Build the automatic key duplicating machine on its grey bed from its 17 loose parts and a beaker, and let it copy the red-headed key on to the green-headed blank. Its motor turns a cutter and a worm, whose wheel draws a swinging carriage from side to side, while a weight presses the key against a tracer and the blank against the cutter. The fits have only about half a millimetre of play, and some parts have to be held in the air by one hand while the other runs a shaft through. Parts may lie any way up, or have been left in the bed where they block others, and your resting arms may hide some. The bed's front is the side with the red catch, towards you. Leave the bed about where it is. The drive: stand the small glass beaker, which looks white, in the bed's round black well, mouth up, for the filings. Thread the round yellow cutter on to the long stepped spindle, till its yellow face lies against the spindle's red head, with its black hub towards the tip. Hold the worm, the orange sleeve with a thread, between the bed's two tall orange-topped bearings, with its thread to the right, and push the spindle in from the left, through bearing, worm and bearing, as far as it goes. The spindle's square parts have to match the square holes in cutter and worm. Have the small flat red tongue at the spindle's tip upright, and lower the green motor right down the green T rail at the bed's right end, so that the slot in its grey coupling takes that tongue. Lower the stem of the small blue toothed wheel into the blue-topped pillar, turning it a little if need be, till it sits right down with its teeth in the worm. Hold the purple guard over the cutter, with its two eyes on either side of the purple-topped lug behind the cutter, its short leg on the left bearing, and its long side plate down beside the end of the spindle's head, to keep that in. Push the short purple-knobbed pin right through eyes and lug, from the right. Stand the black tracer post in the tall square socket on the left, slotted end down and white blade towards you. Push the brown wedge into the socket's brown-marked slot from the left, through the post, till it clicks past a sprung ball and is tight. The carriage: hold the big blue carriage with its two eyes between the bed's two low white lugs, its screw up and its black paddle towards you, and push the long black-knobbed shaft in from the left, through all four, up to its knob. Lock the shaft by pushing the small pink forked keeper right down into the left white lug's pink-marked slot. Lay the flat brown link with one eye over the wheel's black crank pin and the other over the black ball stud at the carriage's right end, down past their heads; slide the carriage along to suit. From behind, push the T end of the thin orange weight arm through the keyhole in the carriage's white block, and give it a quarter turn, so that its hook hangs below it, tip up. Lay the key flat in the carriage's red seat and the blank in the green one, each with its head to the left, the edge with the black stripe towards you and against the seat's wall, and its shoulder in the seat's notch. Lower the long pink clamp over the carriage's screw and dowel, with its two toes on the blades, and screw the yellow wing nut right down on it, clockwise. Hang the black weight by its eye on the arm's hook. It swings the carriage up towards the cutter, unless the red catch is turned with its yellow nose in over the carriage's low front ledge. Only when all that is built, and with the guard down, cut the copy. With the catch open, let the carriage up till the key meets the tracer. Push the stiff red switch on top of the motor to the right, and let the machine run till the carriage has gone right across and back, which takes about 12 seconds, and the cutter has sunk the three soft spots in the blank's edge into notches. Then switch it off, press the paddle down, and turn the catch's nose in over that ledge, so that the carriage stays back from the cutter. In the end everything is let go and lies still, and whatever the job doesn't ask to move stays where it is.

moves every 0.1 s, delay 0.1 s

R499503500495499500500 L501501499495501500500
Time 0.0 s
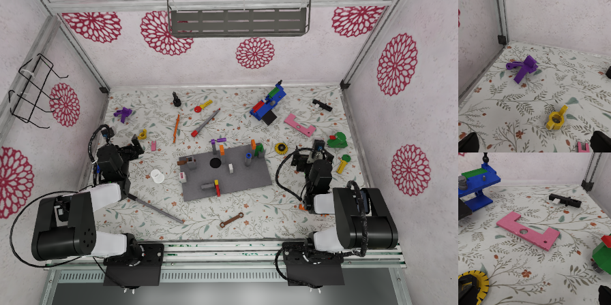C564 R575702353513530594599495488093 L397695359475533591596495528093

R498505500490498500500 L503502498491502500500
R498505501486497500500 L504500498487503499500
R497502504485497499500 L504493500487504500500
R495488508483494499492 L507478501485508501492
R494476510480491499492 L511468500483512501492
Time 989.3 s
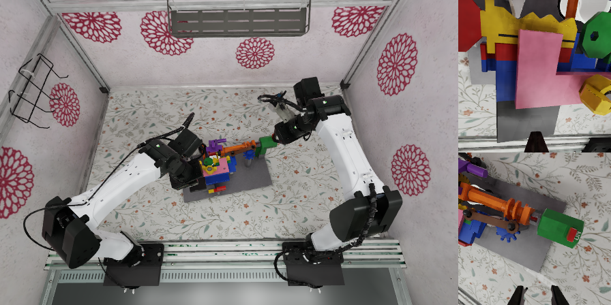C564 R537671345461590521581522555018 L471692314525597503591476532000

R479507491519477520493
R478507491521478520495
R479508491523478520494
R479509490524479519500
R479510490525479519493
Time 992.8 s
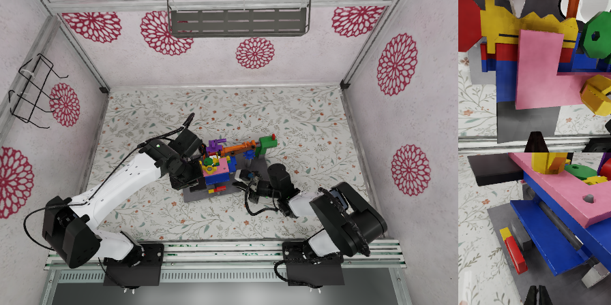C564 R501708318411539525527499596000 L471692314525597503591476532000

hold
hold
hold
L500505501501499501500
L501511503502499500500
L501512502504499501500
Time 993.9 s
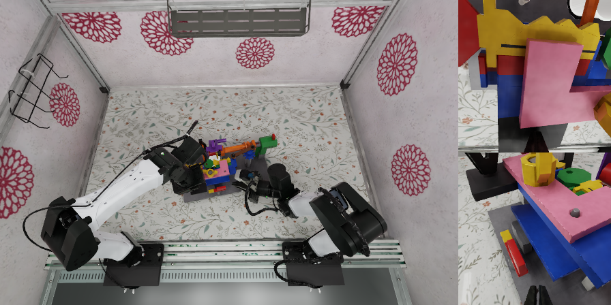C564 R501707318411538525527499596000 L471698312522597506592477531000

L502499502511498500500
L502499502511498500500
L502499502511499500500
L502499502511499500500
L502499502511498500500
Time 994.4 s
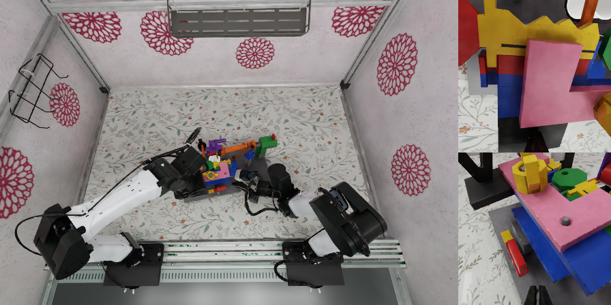C564 R501707318411538525526499596000 L471700311520597516592476529000

L502499502511498500500
L502499502510498500500
L501500501510498500500
L501501500510499500500
L501502500509499501500
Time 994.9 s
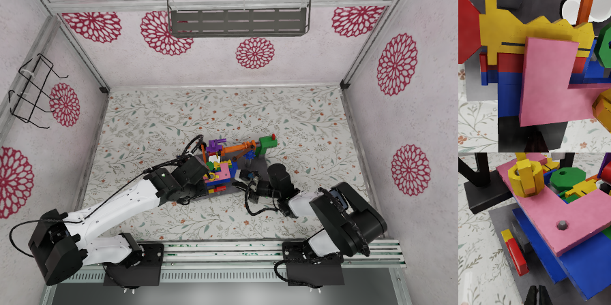C564 R501708318411538524526500596000 L472701310519595526593474527000

L500502498508499501500
L499503497506499501500
L498503496505500501500
L498503496
L498503496
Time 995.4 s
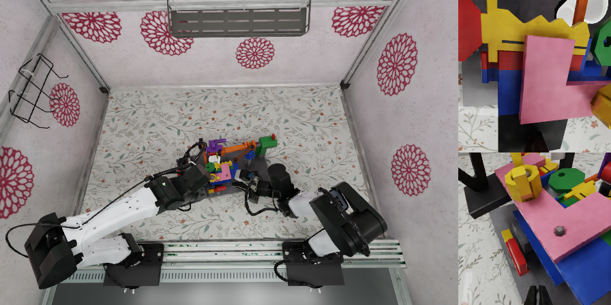C564 R501708318411538524526500596000 L472701310519592535593472524000

L498503496
L498503496
L498503496
L498503497
L498503497
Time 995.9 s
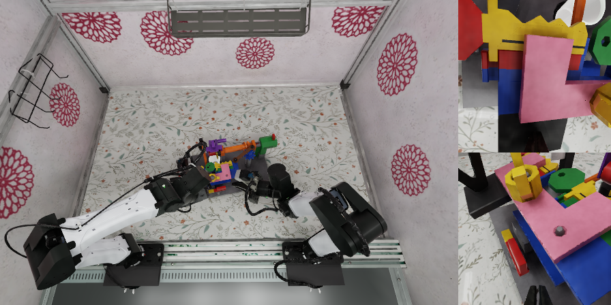C564 R501708318411538524526500596000 L472701309519591536593472524000

L498503497
L498503497
L498503497
L498503497
L498503497
L498503497
L498503498
L498503498
R495495506503505504500 L498503498
R491491511506509508500 L498503498
R489493511506511510500 L498503498
R491494510506512511500 L498503498
R491500507503510508500 L498503498
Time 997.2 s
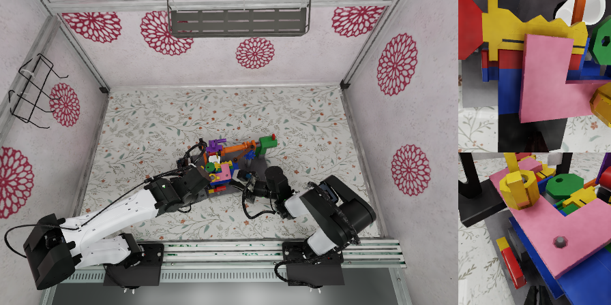C564 R498709319410534529530499595000 L472701309519591536593471524000

R490504505501508505500 L498503498
R488501506501506504500 L498503498
R486498509502505504500 L498503498
R490493508503505504500 L498503498
R495491502503504504500 L498503498
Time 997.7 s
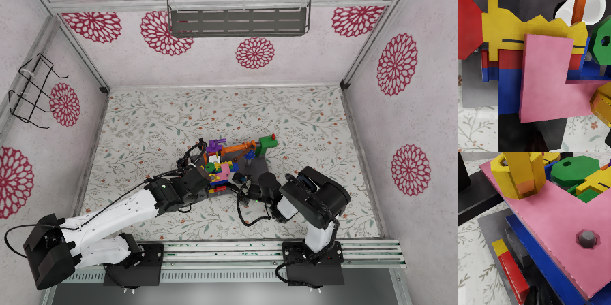C564 R493713319411533532534501594000 L472701309519591536593471524000

R501492496503504503500 L498503498
R504493492502503503500 L498503498
R505495488501503502500 L498503498
R503495485500502502500 L498502498
R501495483 L497503498
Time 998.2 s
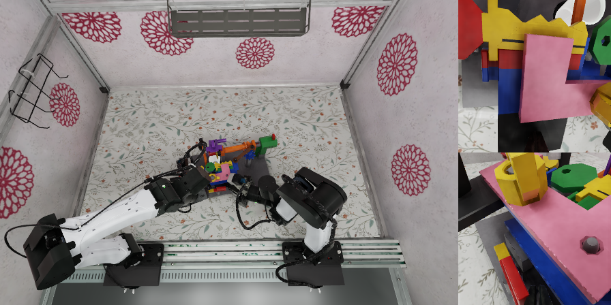C564 R494713318412531536537499593000 L472701309519591536593471524000

R499494483 L498503498
R496493484 L498503498
R495492487500501503500 L498502498
R496492490500502503500 L497503498
R496491492501501503500 L498503498
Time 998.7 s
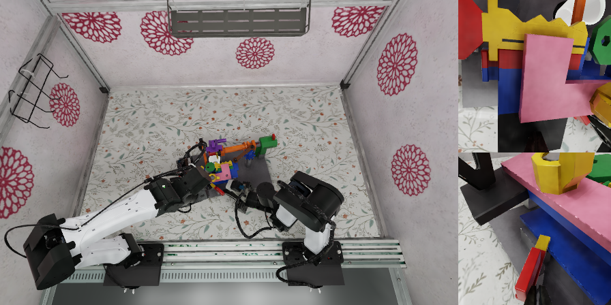C564 R492714313412532535537499593000 L472701309519591536593471524000

R496491492501501503500 L498503498
R494491491501500503500 L498503498
R494491491501500503500 L498502498
R496491493501500503500 L498503498
R498491496500500504500 L498503498
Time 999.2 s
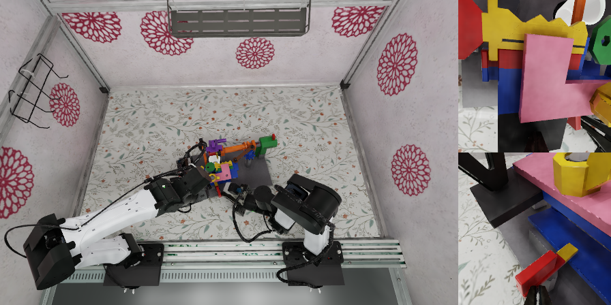C564 R491714310412533535537499593000 L472701309519591536593471524000

R499491497500500504500 L498503498
R499491497501500504500 L498503498
R499490497501500504500 L497503498
R499490497501500503500 L498502498
R500491498501500503500 L498502498
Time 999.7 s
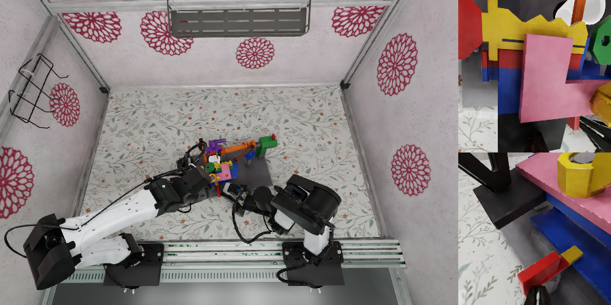C564 R490714310412532535537499593000 L472701309519591536593471524000

R500492499 L498502498
R499494500 L498502499
R500496500 L499502499
R500498501 L499502499
R500498501 L499502499
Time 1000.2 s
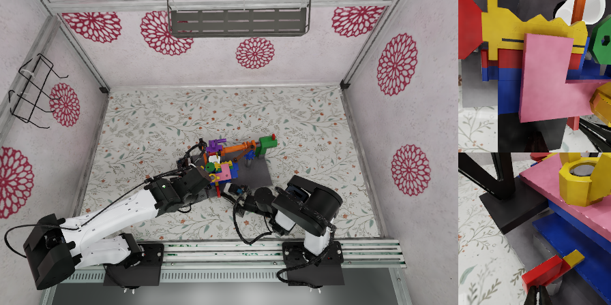C564 R490712309411530535537500593000 L472701309519591536593471524000

L499502499
L499502499
L499502499
L499502499
L499502499
L499502499
R505500499 L499502499
R511500498499499499500 L499502499
R514499496 L499502499
R515499496 L499502499
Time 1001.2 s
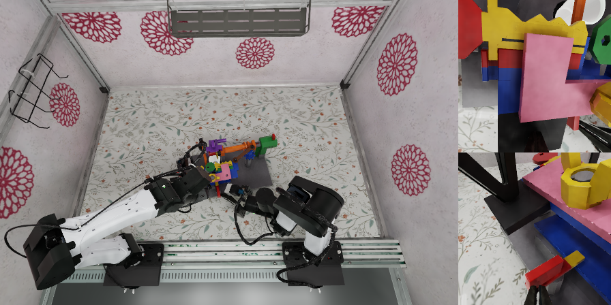C564 R491710308411528534536500593000 L472701309519591536593471524000

R513504496498499496500 L499502499
R514506496498500496500 L499502499
R515504497498501496500 L499502499
R513507498498501495500 L499502499
R509509499497501495500 L499502499
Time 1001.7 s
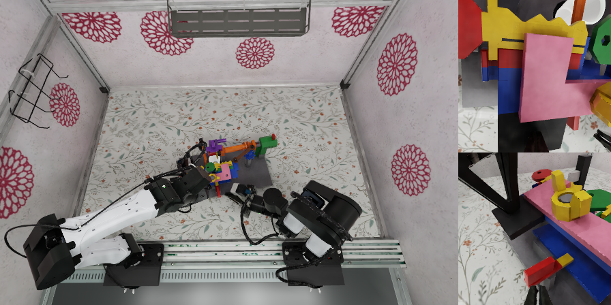C564 R495705308410524535536499593000 L472701309519591536593471524000

R506515499497500494500 L499502499
R506518499496500494500 L499502499
R506517499496501494500 L499502499
R506517499496501494500 L499502499
R505516499496501494500 L499502499
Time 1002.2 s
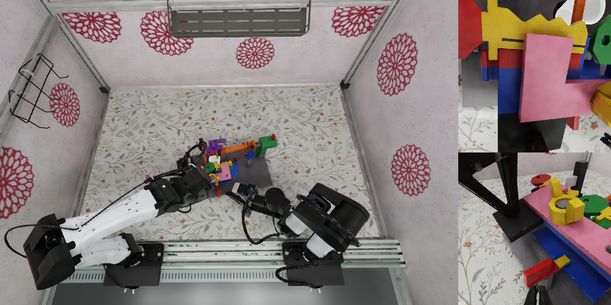C564 R496704308410525535536499593000 L472701309519591536593471524000

R504512500497501496500 L499502499
R503508500 L499502499
R501504500 L499502499
R501501500 L499502499
R500499501 L499502499
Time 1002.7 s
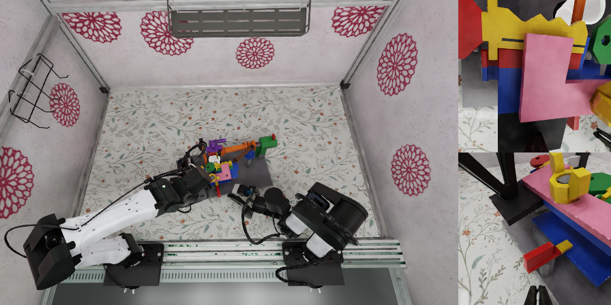C564 R497708307411530534536500593000 L472701309519591536593471524000

L499502499
R500498501 L499502499
R500498501 L499502499
R500498501 L499502499
R499498501 L499502499
R500498501 L499502499
L499502499
L499502499
L499501499496500500500
L498500498493500500500
L499499499491501500500
L501497500490501499500
L498493501492501500500
L496489500493500502500
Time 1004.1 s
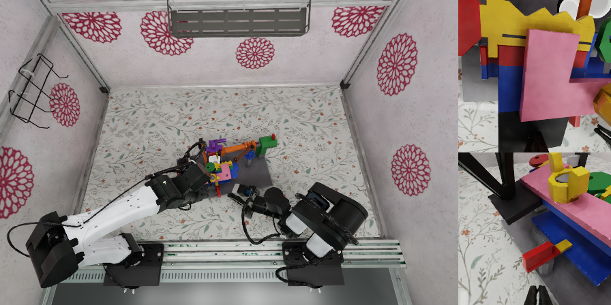C564 R497708307411530535537500593000 L472702309519594530593473526000

L496478501496500502500
L499466504
L506455512504500496500
L513448519508500492500
L513457519508500491500
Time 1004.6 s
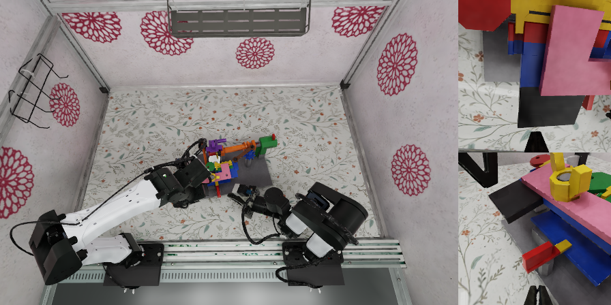C564 R497708307411530535537500593000 L470697305513597519594482528000

L511467517508499492500
L509476515508499493500
L510477516508499493500
L511476517509499492500
L512476518509499492500
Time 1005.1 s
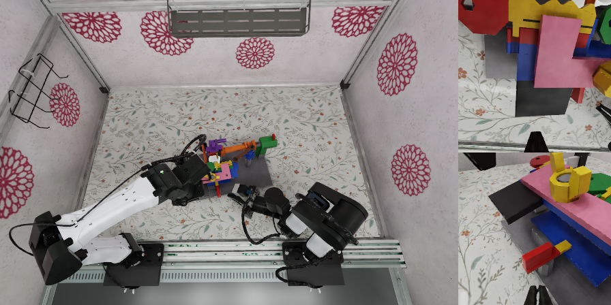C564 R497708307411530535537500593000 L470694305513597518594482528000

L511478517508499492500
L508483513507500494500
L505490508505500496500
L502496504503500498500
L501499503
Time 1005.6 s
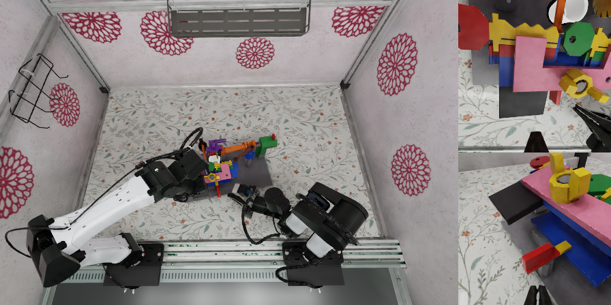C564 R497708307411530535537500593000 L473688309520595525593474527000

hold
hold
hold
hold
hold
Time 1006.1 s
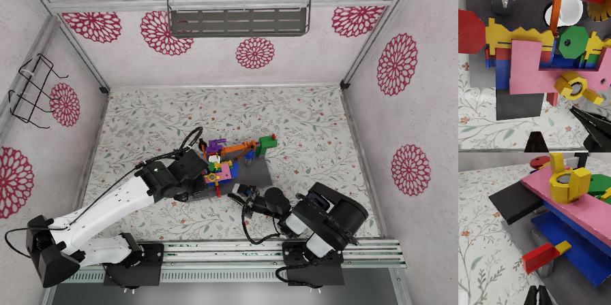C564 R497708307411530535537500593000 L473688310520594526592473527000

R505504497497499497500 L491492501499507502514
R510508494493497493500 L482483503497514504506
R513512491490496491500 L473477508498517504519
R513520487487495488500 L470475510498518502514
R512527483485494487500 L469481507497518502510
R515514489486496488514 L469484504497518501524
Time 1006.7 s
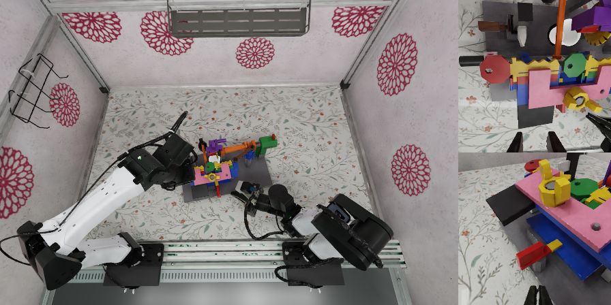C564 R501706308412533535537502593000 L463680317519594527595476517021

R518495497489498492514 L471485503498518500524
R520479503492500495511 L470484502498518499513
R514488499492499495500 L482487499498515499500
R515496498488500492517 L483487497499515498516
R517497500486501491517 L480488496500515497516
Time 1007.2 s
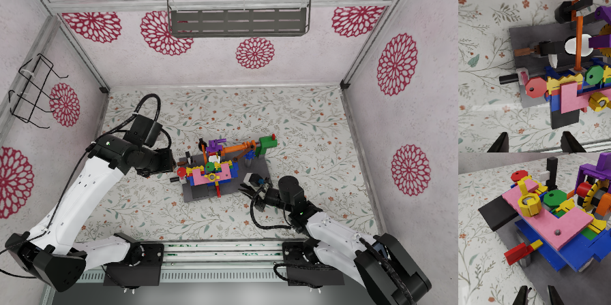C564 R508697311415536538541503591017 L449674322520595525597478505048

R520484507488504492509 L474486498501515497508
R515483504491503494500 L480486498502513497500
R516487502489503493515 L481485496503515497500
R519490503486505492515 L477484495504516496500
R523483508486507493508 L470482496505515496500
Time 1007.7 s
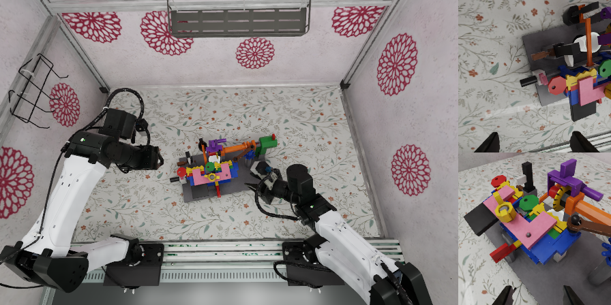C564 R515689317421544543550506586041 L437670324522594526597479493059

R525477508486508493513 L470480495507515496500
R528479506485509492513 L473480494508514497500
R523487500485507493507 L481484493507513496500
R526491498483508492500 L486486494506510496500
R530493498480510491500 L489488495505507496500
